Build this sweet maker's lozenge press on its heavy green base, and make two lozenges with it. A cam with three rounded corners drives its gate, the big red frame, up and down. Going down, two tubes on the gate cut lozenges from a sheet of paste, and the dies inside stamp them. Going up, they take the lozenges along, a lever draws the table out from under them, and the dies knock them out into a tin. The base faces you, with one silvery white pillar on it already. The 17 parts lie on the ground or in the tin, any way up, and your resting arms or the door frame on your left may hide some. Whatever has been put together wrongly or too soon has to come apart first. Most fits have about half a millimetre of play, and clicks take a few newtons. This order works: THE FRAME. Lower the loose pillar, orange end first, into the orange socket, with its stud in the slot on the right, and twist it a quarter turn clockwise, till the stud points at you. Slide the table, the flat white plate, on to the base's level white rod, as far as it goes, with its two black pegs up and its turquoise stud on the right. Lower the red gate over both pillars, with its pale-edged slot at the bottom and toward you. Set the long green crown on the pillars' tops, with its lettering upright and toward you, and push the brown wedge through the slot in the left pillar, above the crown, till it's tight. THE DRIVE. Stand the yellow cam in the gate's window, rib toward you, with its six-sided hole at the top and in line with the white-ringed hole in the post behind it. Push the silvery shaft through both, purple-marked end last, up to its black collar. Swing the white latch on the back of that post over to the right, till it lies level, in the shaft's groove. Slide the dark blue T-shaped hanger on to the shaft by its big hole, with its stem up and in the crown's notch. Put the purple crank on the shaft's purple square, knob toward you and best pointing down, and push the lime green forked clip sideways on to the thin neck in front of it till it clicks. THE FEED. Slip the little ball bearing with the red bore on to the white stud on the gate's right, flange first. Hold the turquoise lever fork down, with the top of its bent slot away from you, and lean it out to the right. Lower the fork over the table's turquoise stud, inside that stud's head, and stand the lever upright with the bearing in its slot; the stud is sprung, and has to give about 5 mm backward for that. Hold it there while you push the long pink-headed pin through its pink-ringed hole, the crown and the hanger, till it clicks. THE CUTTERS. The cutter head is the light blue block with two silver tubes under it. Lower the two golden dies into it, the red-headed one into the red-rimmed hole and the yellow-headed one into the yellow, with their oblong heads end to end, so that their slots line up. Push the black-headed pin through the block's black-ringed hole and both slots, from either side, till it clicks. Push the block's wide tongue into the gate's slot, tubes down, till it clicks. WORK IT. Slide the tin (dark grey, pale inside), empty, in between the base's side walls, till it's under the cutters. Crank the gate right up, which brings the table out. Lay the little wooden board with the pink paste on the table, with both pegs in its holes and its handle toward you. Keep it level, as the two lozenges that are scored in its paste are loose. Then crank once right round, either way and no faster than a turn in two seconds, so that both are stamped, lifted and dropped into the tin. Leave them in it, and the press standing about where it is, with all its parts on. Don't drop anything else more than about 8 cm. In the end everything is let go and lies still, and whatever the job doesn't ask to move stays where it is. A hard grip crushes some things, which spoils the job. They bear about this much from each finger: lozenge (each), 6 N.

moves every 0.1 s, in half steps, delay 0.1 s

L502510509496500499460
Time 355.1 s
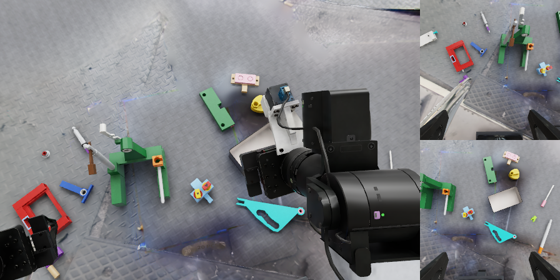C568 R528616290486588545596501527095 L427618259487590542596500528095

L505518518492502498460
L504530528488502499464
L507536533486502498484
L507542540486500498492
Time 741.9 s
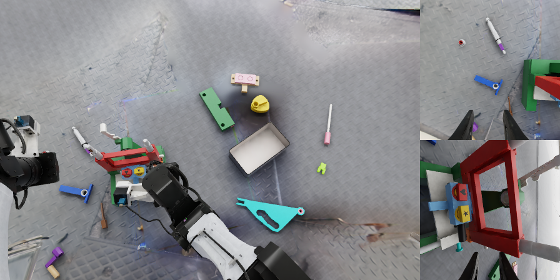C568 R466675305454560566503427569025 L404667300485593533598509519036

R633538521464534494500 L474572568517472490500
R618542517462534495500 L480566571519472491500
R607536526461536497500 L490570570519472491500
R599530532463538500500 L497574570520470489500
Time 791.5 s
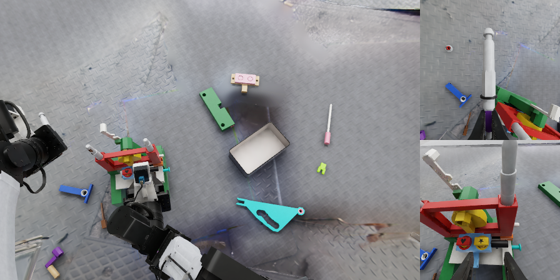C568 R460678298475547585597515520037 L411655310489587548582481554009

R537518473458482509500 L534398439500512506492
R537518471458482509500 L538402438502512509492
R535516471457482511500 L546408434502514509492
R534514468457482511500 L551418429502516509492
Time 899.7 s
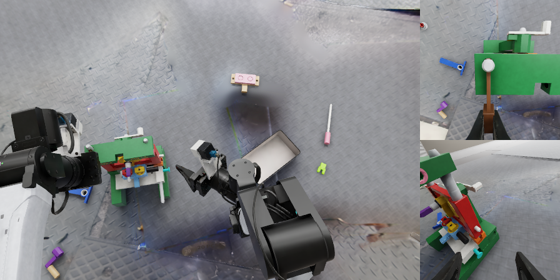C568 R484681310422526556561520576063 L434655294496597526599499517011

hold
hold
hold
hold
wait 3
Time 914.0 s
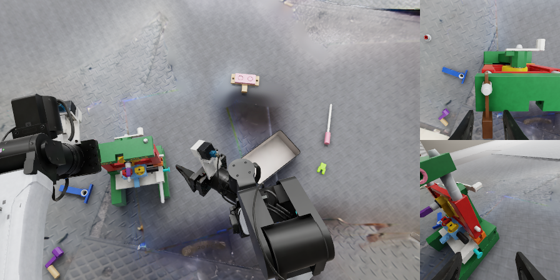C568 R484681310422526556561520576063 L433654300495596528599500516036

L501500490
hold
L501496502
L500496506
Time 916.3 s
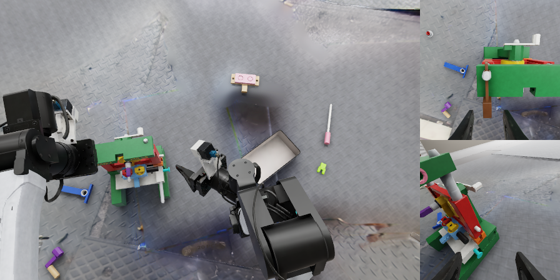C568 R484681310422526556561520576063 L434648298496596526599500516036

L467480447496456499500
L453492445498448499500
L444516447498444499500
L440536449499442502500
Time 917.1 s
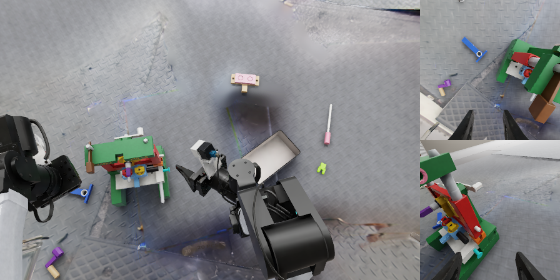C568 R484681310422526556561520576063 L421656286488598518583501556036

L449554496509462505500
L450566494505462504500
L451576498503460503500
L451586503501460502500
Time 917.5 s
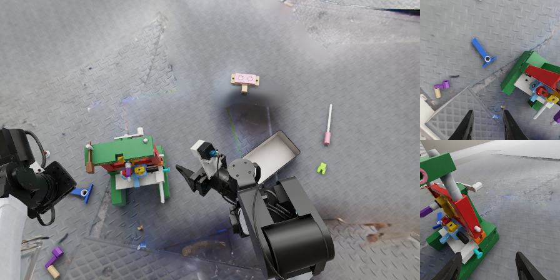C568 R484681310422526556561520576063 L414664285483597518572499569036

L455594504501460502500
L459594505501460502500
L460592507501458504500
L464586510501460504500
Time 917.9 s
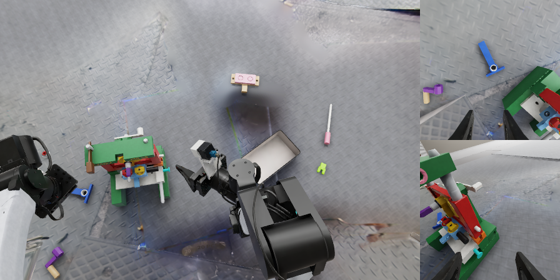C568 R484681310422526556561520576063 L409678287481597515559499580036

L467586513501458504500
L472582511501458502500
L474574509501460502500
L479550507501468504500
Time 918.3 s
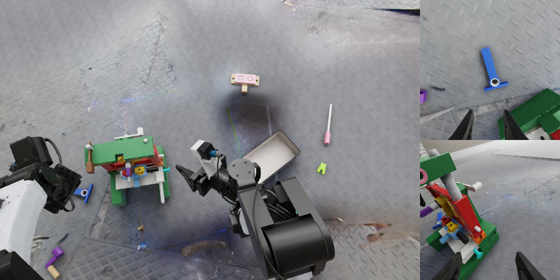C568 R484681310422526556561520576063 L405692290478597512544499590036

L483536510501472504500
L486526513503476505500
L488528513501478504500
L493530504499480504500
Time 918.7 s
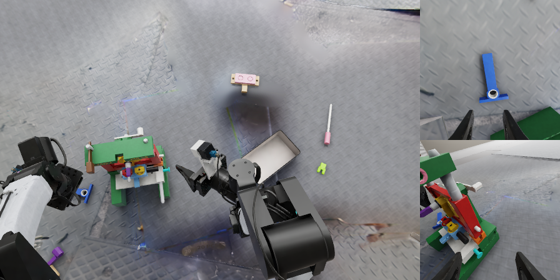C568 R484681310422526556561520576063 L403698292477597510533498594036

L496528501497482503500
L498524499497486503500
L498522501497486503500
L496522501497488503500
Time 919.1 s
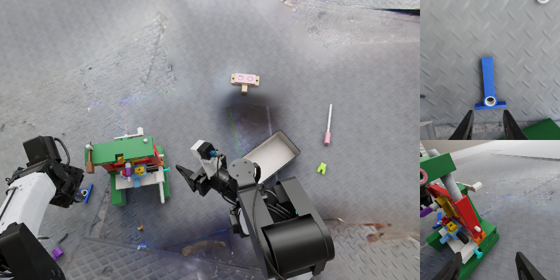C568 R484681310422526556561520576063 L403701294476597509526497597036

L496522499496488501500
L497516495496490501500
L500512494495494503500
L501508490493496502500
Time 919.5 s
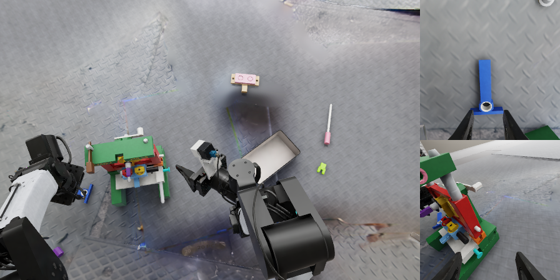C568 R484681310422526556561520576063 L402703295475596509522496597036

L501508490493496502500
L501508490493496502500
L502510486493496502500
L504510487494498500500
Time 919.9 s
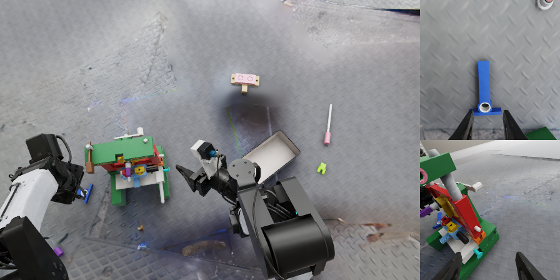C568 R484681310422526556561520576063 L402703296474596509521496598036

L503508488
L503506490
L502504492
L502504492
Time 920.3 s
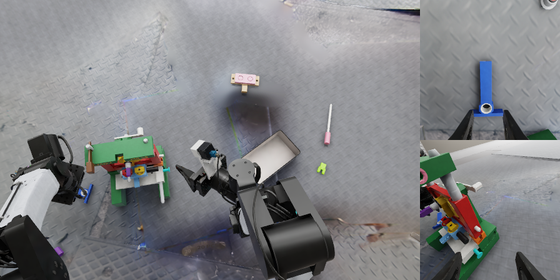C568 R484681310422526556561520576063 L402704295473596508520498598036

L502504494
L501502496
L501502496
L501502496
L501502496
hold
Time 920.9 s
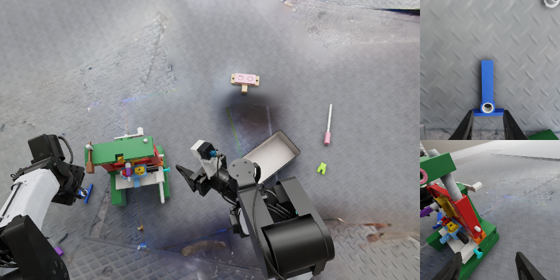C568 R484681310422526556561520576063 L402704294474596507520498598036

hold
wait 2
L497512503
L493526502501500502500
L491536504501500504500
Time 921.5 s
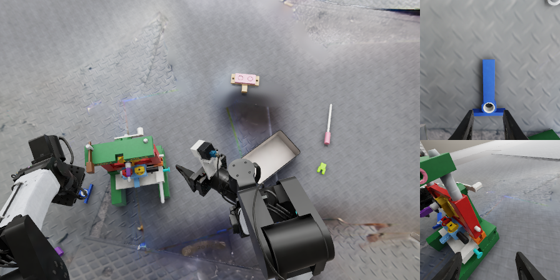C568 R484681310422526556561520576063 L402705294474596506520499598036

L491540504
L490526507502500507500
L487518511505500505500
L486512513505500505500
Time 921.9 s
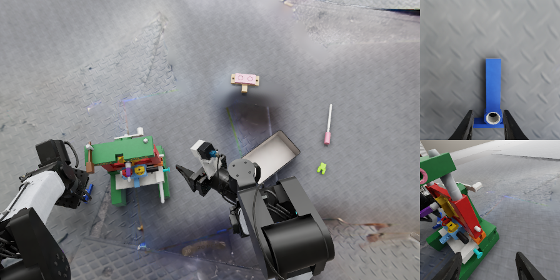C568 R484681310422526556561520576063 L402711293474596505520501598036

L486514513
L487516509
L485516510
L485514510
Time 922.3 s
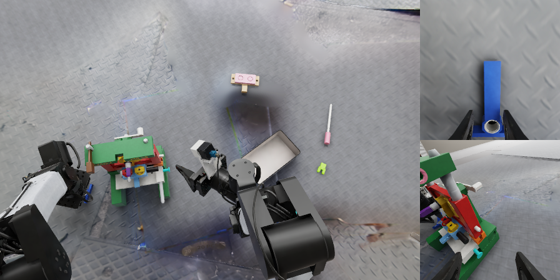C568 R484681310422526556561520576063 L402714293474596505520501598036

L485508510
L485500510
L485496510
L485494510
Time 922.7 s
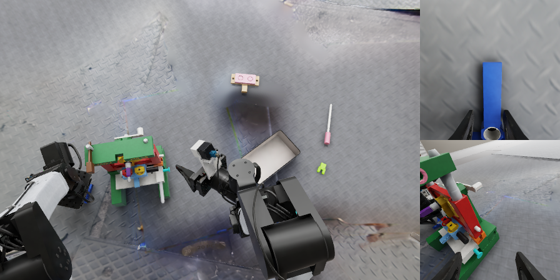C568 R484681310422526556561520576063 L402716293474596505520501598036

L485494508
L485494508
L487496509
L490496507
L494496507
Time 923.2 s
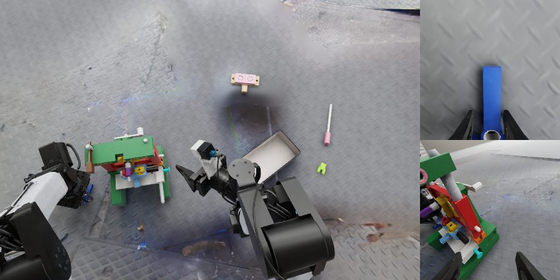C568 R484681310422526556561520576063 L400716294473596506520500598036

L496498505
hold
L499502504
L499504504
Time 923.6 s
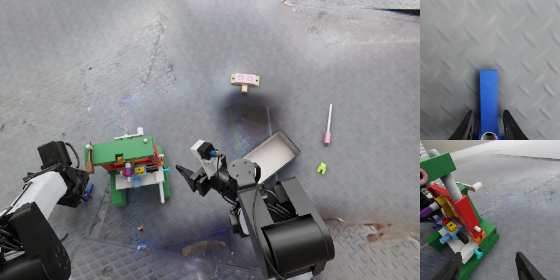C568 R484681310422526556561520576063 L400715295472596507520499598036

L499504502
hold
hold
hold
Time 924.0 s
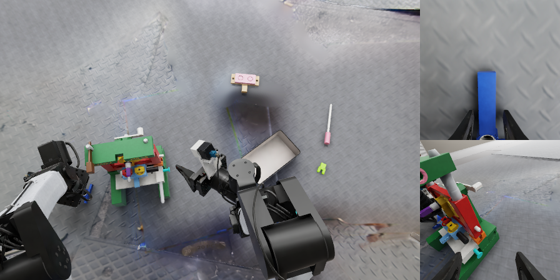C568 R484681310422526556561520576063 L400716295472596507520499598036

L501500498500500500464
L501500498500500500464
L501502498500500500483
L501500498500500500483
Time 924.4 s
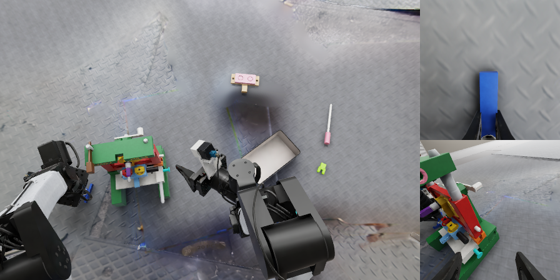C568 R484681310422526556561520576063 L400716295472596507520499598017

L501502498500500500483
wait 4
L503502497
L503502497
L503502497
L503502497
L503502497
L503500497
L503502497
L503502497
L503502497
L503488497498502499490
L505474495498504499490
L509468496497518497490
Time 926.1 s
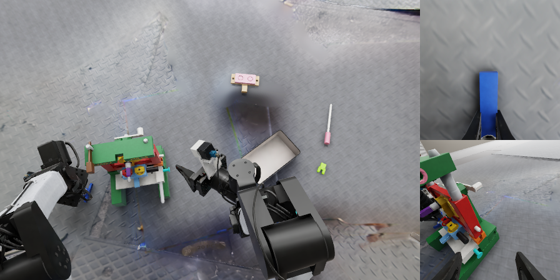C568 R484681310422526556561520576063 L399716295471596507520499598017

L515464498497530497490
L520462504499542496490
L522460510504548495490
L522462519508552494490
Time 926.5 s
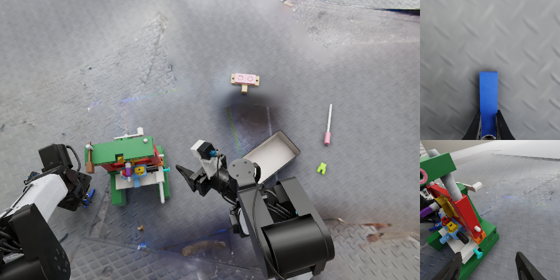C568 R484681310422526556561520576063 L402715292474596505533504594017

L522464525510554495490
L521466529511556497490
L521466529513556498490
L521466529513558498490
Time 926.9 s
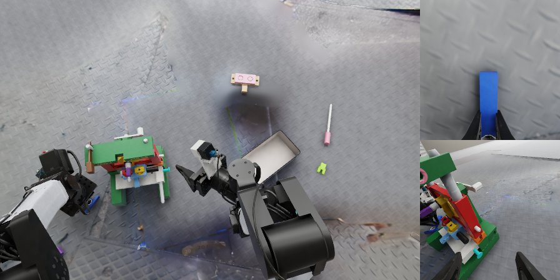C568 R484681310422526556561520576063 L406715290479597509555504584017

L523466529516558496490
L523466529515558498490
L523466529517558499490
L525470530517558499490
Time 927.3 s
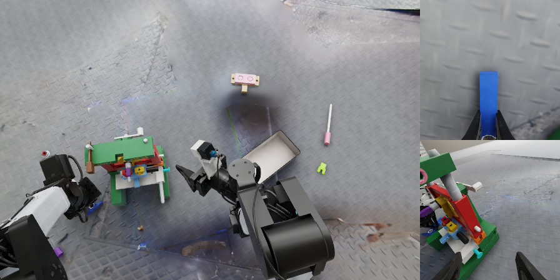C568 R484681310422526556561520576063 L409715289483598514575503566017

L525474530519558499490
L516474532517544499490
L516476530517540499490
L516478530517538499490
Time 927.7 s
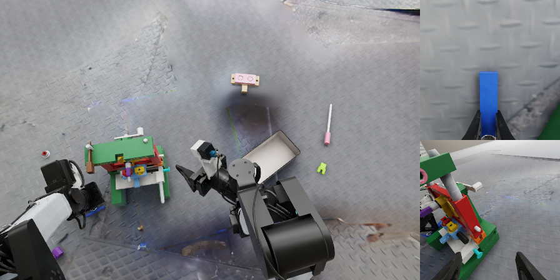C568 R484681310422526556561520576063 L412715288487597519588502547017

L515480527515532498490
L513484527513524498490
L512490524512516495490
L512496524512512495490
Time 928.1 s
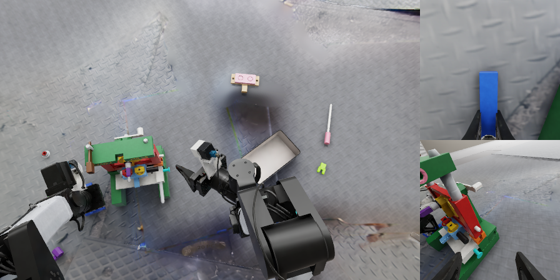C568 R484681310422526556561520576063 L413715289489597523593503536017

L510496522510510495490
L511496520510508495490
L509496519508506494490
L510494517508504494490
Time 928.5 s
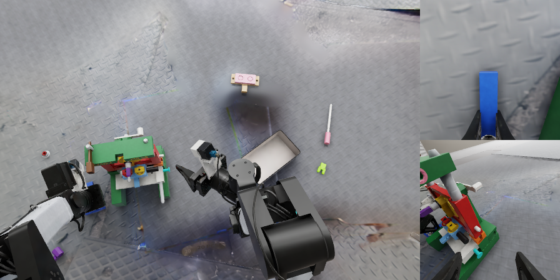C568 R484681310422526556561520576063 L413716290489596525594502533017

L510494517508504494490
L510494517508504494490
L506494516505504495490
L502494513505502497490
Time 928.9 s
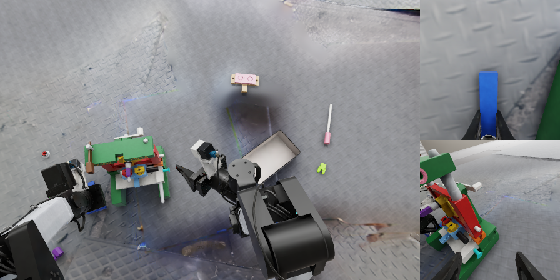C568 R484681310422526556561520576063 L414716290491596526595500532017

L499494512
L497494512
L495494511
L495496509
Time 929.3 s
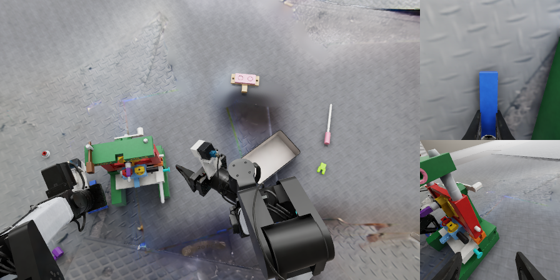C568 R484681310422526556561520576063 L415716291493596527595498531017

L496496507
L497498503
hold
hold
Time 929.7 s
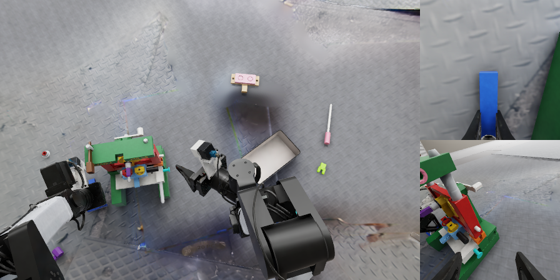C568 R484681310422526556561520576063 L414715292492596528595498531017

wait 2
L498502499500500500518
L500504500500500500518
L500504500500500500516
hold
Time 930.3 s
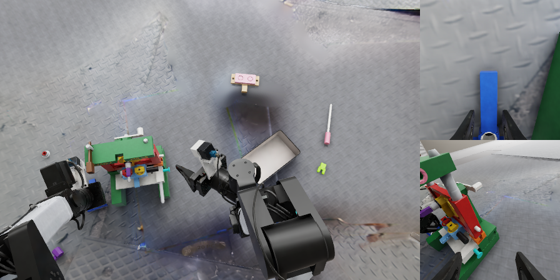C568 R484681310422526556561520576063 L414715292492596529595498531034

L501496498496500499500
L501488498492500498500
L502484494483500495500
L505484489471500492500
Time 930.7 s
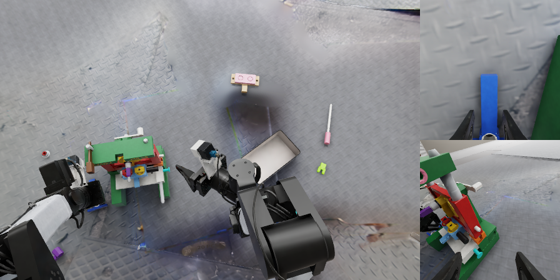C568 R484681310422526556561520576063 L414714293492596528595498531034

L508490479462500489500
L513498468454500487500
L519508454449500483500
L525512449447500483500
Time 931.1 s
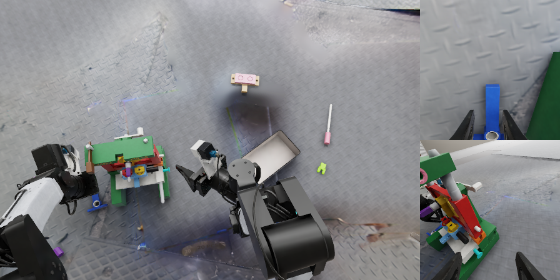C568 R484681310422526556561520576063 L411710297495598518595499532034

L526512447447500483500
L525508449447500483500
L524510451449500483500
L524510451450500486500
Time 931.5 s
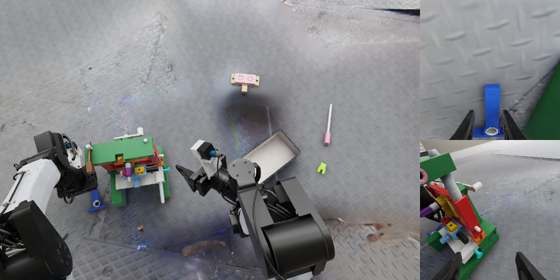C568 R484681310422526556561520576063 L412712297501600500595499531034

L525510449454500487500
L525510449456500487500
L522508452465498490500
L519508455473498492500
